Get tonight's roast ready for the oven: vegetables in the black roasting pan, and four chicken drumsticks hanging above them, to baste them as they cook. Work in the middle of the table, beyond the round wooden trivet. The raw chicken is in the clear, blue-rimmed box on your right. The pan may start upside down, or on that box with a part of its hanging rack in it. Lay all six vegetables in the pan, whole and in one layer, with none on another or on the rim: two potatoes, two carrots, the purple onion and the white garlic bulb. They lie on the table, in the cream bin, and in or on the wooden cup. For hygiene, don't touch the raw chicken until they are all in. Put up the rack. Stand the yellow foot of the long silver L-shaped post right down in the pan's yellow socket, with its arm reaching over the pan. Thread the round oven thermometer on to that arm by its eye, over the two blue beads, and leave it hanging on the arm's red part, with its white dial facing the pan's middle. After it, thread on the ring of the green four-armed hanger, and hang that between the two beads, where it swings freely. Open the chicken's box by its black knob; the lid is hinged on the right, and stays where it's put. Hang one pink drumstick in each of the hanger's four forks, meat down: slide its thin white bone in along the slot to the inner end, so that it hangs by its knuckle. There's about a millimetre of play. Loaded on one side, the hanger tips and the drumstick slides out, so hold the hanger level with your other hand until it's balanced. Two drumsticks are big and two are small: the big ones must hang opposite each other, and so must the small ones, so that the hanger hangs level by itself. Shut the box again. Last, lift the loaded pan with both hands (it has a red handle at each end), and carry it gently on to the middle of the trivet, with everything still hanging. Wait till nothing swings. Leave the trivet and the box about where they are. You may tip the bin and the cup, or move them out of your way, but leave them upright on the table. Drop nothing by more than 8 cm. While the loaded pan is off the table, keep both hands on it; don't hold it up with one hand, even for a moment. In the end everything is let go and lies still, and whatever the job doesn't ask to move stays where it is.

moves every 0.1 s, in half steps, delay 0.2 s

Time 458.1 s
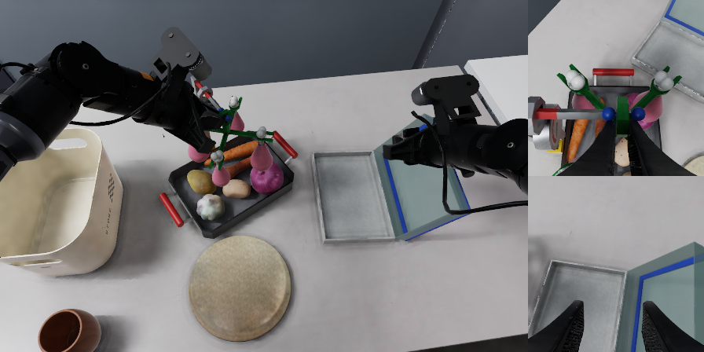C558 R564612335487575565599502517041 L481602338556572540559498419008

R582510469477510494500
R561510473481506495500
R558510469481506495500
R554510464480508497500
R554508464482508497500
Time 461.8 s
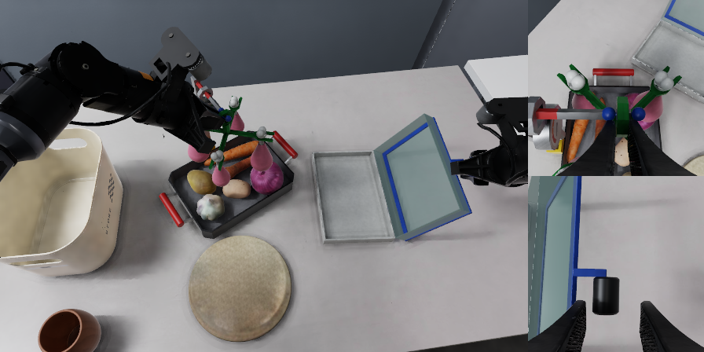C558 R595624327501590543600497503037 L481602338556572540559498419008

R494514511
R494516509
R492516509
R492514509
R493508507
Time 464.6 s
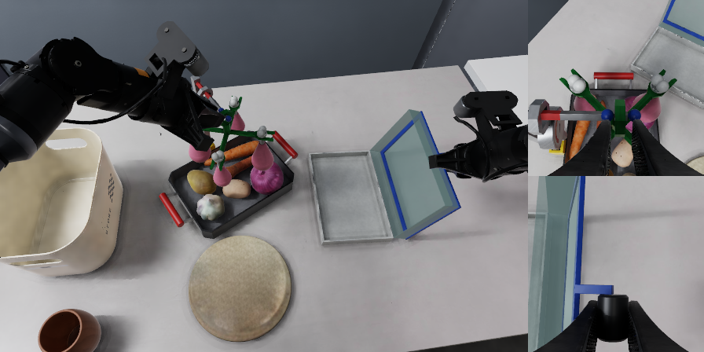C558 R583622331499590545600499506020 L480598337557571541559499419014

R417470487 L460502481498508512500
R413480486 L454514483501514518500
R417486487 L454520484501516520500
R415498486 L456530485502520525500
R413508486 L456536485504524527500
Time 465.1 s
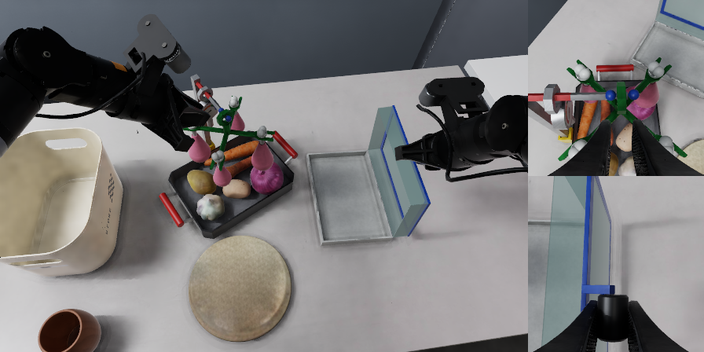C558 R567616330499589545600498506020 L474595334555573540555504416014

R419514487 L460538485506524527500
R423528488 L466542484505524529500
R425538488 L472544483507524530500
R431542489 L476544484508522528500
R439556490 L481544481508522528505
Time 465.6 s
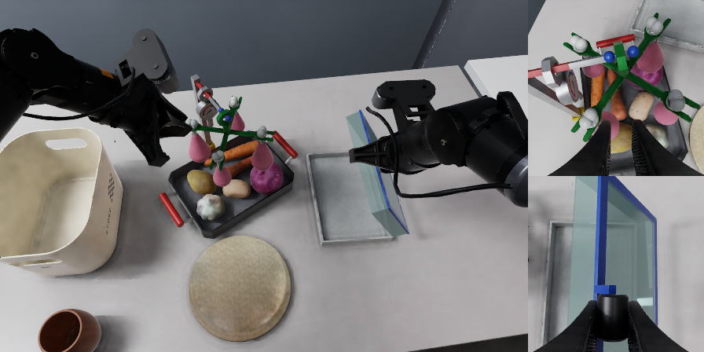C558 R552617329498589545600499506020 L468599333549579536542515410014

R445566491 L484544483510524528505
R453568490 L488540488510522526500
R461578492497496493500 L487542490512524528500
R471586491497496493500 L486544488513524531500
R483580491497496491500 L487540490512522526500
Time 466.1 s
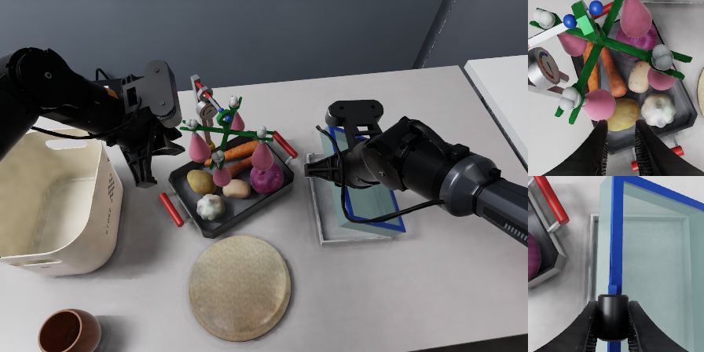C558 R536626327496589545600501507020 L465605329541584534524526406018

R495574491495498491500 L485542490514524529506
R501570492495498491500 L484546487515528533506
R508560491495500491500 L482552485516532537506
R513548492495500491500 L480554485516534539500
R520530491496500489500 L480554485516534539500
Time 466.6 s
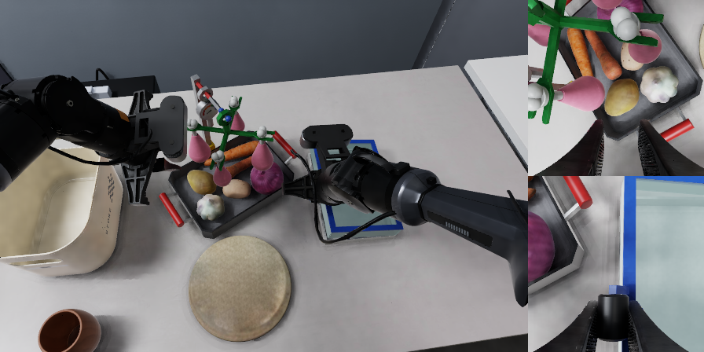C558 R528640327494589546600502508020 L464613326530588536499538407024

R524520492496500489500 L480554485518534539500
R526516492495500491500 L482554485518534539506
R526516492495500491500 L482552485518534539506
R526516492495500491500 L482552485518534539506
R526516492495500491500 L482550485518534537500
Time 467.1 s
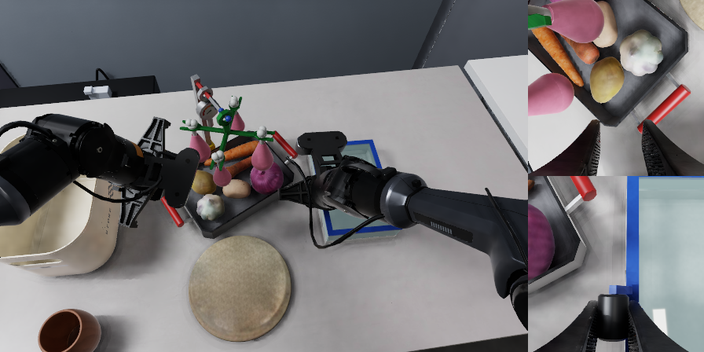C558 R527642327494588546600502508020 L461622322517590540468544416031

R524516492495500491522 L482550485518534537500
R524514492495500491522 L482546487517532535500
R521512493495500491515 L487536490512526528500
R507502497 L489530492511520522505
L491526492509518520505
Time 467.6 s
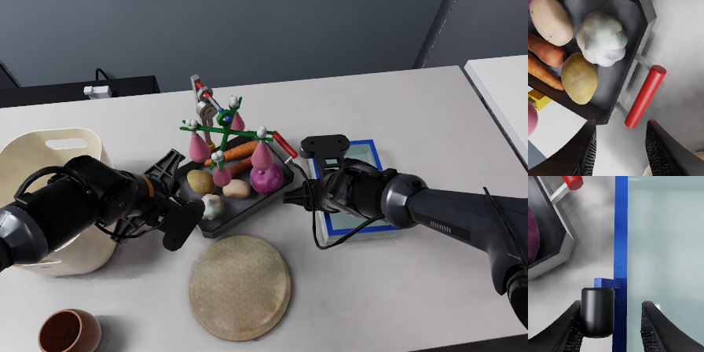C558 R530644326497589545600499509040 L459630318506588547441542431034

L491524492507516517500
L493524493505514517500
L493522495506512515500
L493522493506512513500
L493524493506512513500
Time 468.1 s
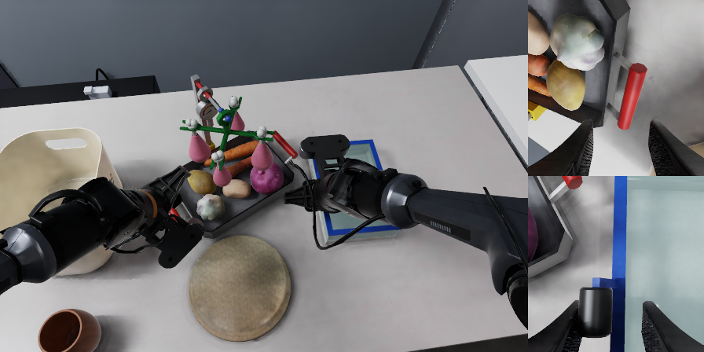C558 R530644326497589545600498509040 L458633316502586552431539439038

L495520493504510513500
L496514497501508508500
L498510498499504506500
L498510498
L498510498
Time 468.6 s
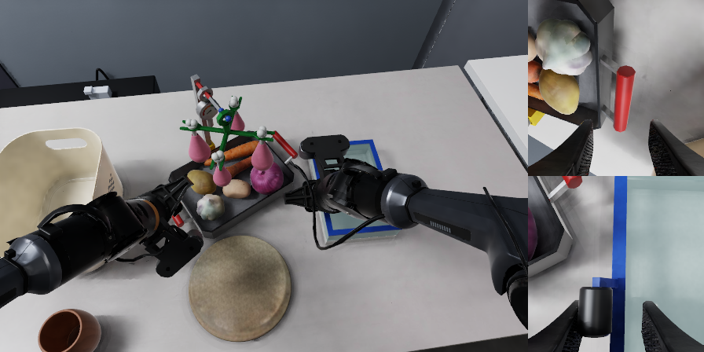C558 R530644326498589545600498509040 L458635315500584554426537444038

L496510497
L496510497
L498510498
L498508498
L498508498
L498506498
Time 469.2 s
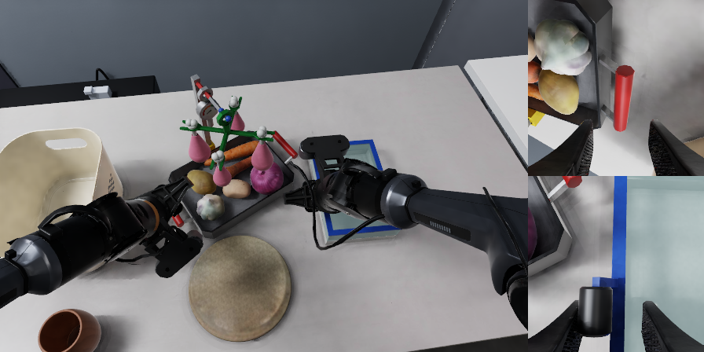C558 R530644326498590544600498509040 L457635315500584554425536444038

L498504498
hold
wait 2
R501484492
R502470486
R504436474
